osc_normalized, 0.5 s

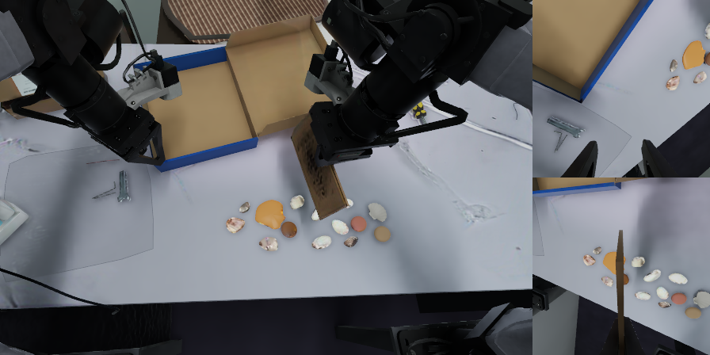R 272 -87 178, 1 29 -96, 24 -93 -28, 3. L 319 175 132, -7 -27 -96, -62 -74 26, 42. Camera 67 23 560, 42 -6 -91, -7 -100 4

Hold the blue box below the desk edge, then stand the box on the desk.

[0.051, -0.383, 0.069, -0.353, -0.081, 0.125, 1.00, 0.137, -0.160, -0.089, 0.079, -0.132, -0.341, 0.12]
